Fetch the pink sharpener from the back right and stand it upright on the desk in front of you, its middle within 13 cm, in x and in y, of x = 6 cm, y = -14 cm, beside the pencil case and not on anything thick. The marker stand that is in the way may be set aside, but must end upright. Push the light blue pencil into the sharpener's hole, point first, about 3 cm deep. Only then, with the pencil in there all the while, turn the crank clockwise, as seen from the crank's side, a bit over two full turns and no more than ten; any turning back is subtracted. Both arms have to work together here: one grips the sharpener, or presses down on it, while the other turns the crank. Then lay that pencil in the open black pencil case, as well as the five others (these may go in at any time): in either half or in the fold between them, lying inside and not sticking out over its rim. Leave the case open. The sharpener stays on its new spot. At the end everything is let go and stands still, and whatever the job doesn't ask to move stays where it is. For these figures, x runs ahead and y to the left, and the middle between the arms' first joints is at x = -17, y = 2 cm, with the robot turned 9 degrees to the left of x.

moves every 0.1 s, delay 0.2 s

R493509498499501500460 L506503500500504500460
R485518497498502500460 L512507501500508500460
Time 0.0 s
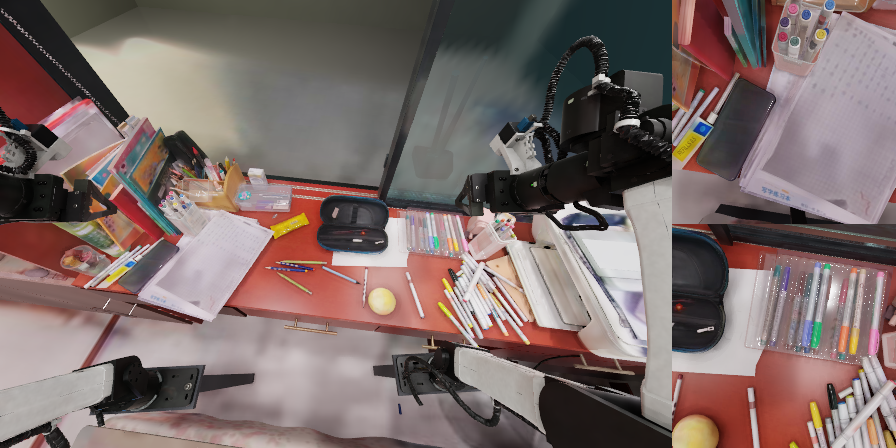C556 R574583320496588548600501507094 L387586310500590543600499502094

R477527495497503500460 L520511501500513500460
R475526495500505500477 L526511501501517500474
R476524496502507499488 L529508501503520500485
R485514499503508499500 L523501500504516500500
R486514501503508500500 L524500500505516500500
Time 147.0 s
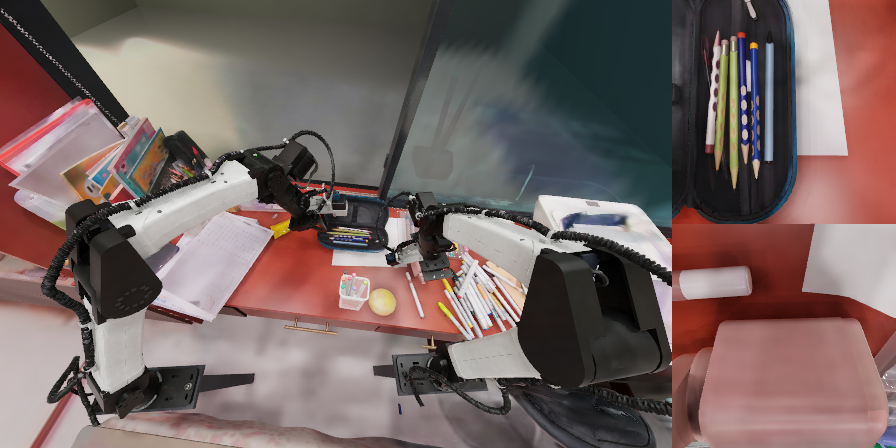C556 R572649317533594506488498599093 L496627331556583498488505401016

R505518495496499499500
R505516494496499499500
R505515494496499499500
R505515493496500499500
R505515493496500499500
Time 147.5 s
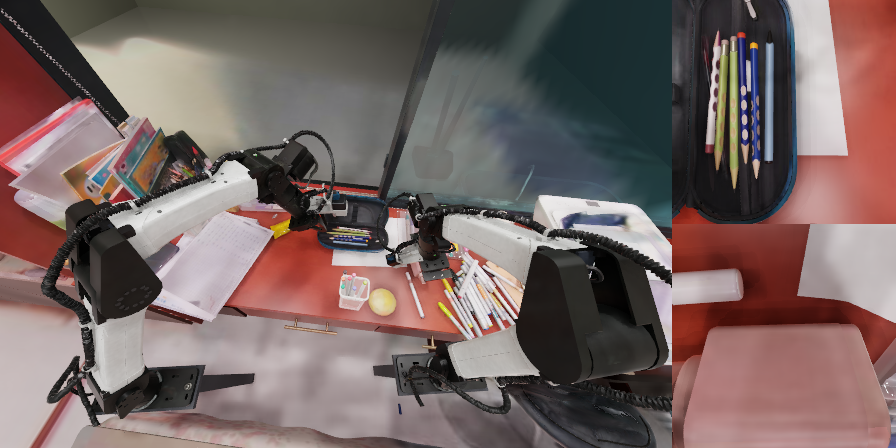C556 R573651318533594506488498599093 L496627331556583498488505401016

R504513494496500500500
R502507497
R500503500
hold
hold
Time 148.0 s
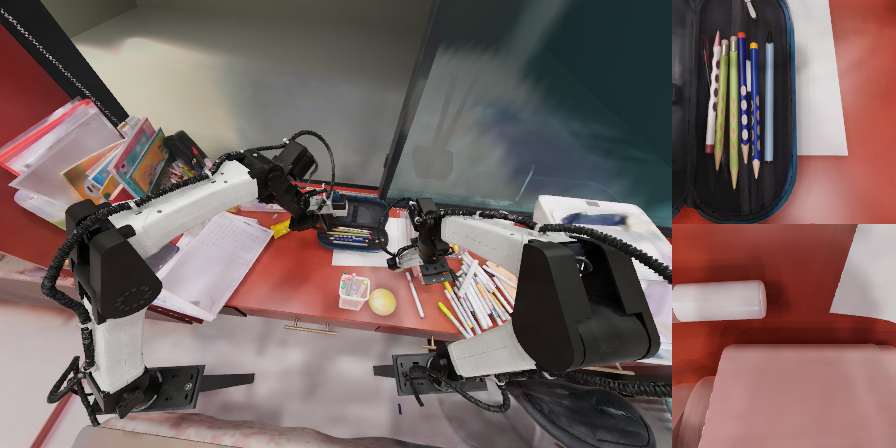C556 R574654316534594503488501599093 L496627331556583498488505401016

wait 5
R498500499
R497500498
R497500498500500500469
R498500498500500500469
R498500499500500500483
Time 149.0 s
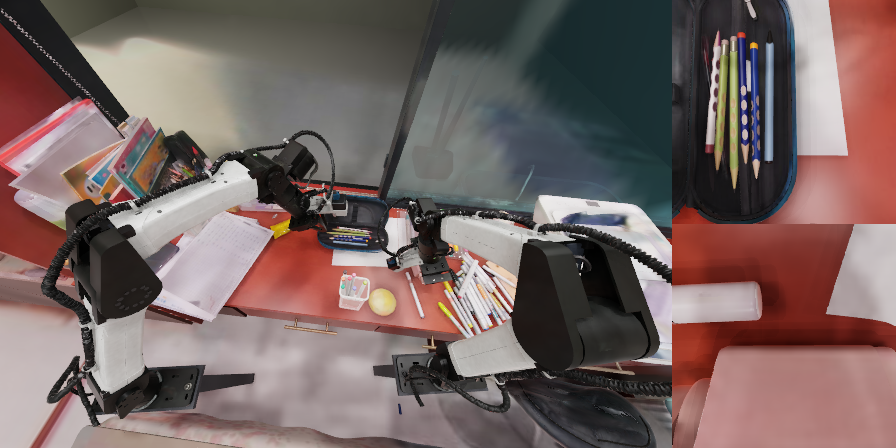C556 R574654316534594503488501599078 L496627331556583498488505401016

R498500499500500500488
R498500499500500500488
R498500499500500500488
R498495499
R498491499
R499482499
R500473499
R500467500
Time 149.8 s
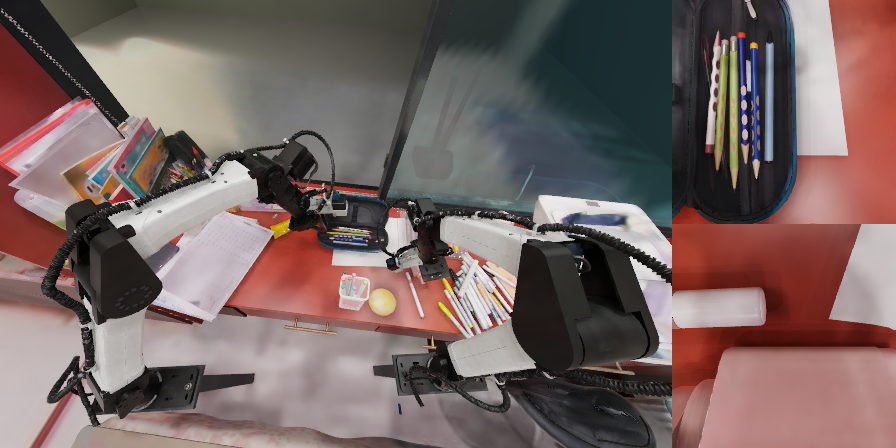C556 R574654316534594503488502599075 L496627331556583498488505401016

R499461505
R499467506504501501490
R499475503
R500483502
R499484503
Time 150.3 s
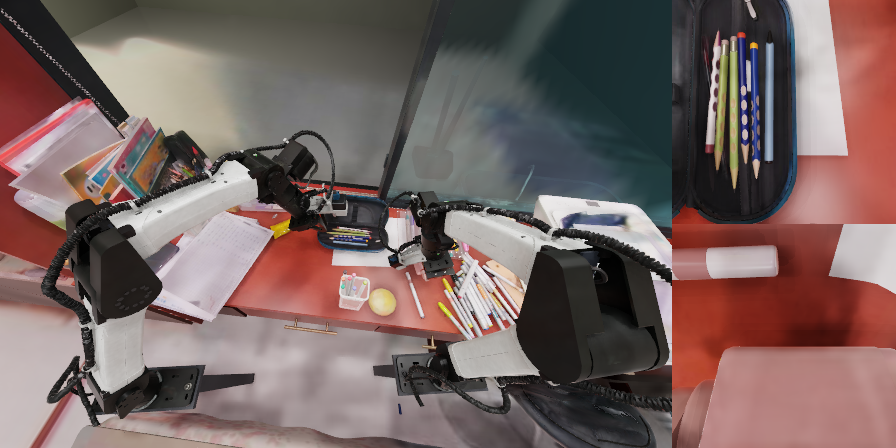C556 R574648315535594501488504599075 L496627331556583498488505401016

R499484505503500501490
R499485506504500501490
R499486506504500501490
R500491503
R500497501
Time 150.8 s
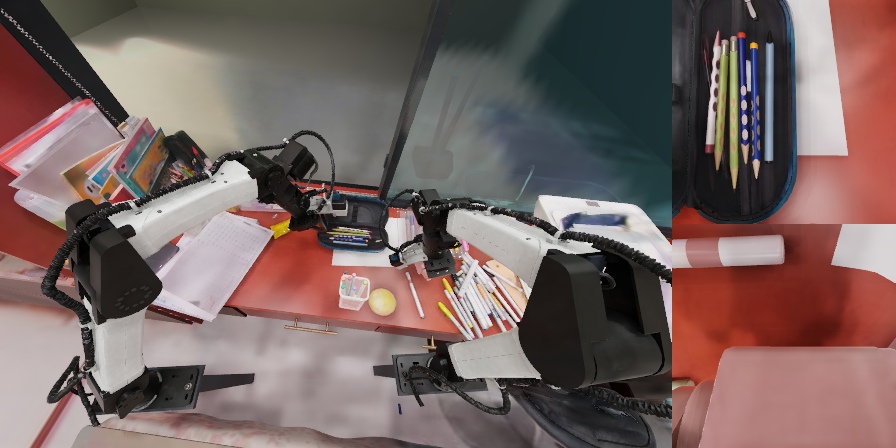C556 R574645315534594502488502599075 L496627331556583498488505401016

hold
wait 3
R500496501
R500491501500501502490
R499483501501502509490
R498477500501503515490
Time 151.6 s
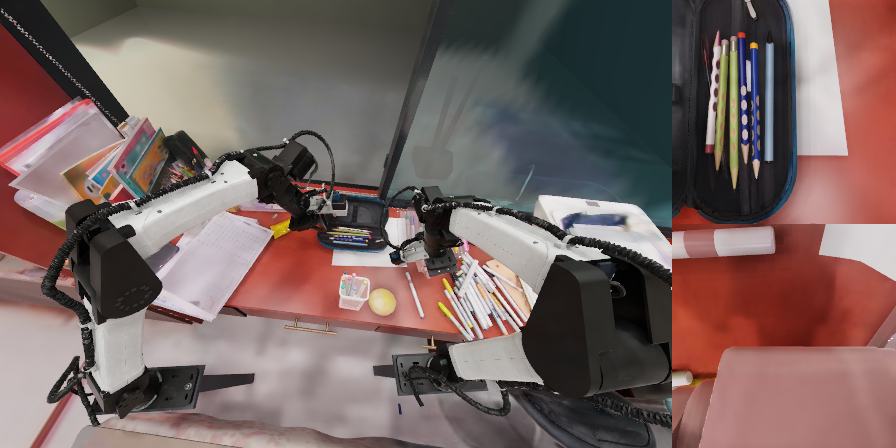C556 R573643316534594503488501599075 L496627331556583498488505401016

R494476497502504521490
R487479496501503524490
R479489494500502527490
R474496494500502529490
R472500495501502530490
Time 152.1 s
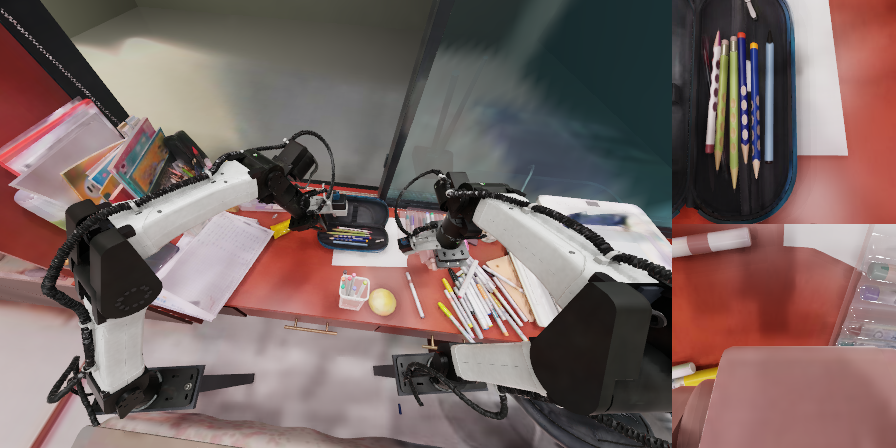C556 R572635317512599505496495600075 L496627331556583498488505401016

R471499497502502530490
R470500497503502531490
R470502497503503531490
R469503496503503531490
R468502498504503532490
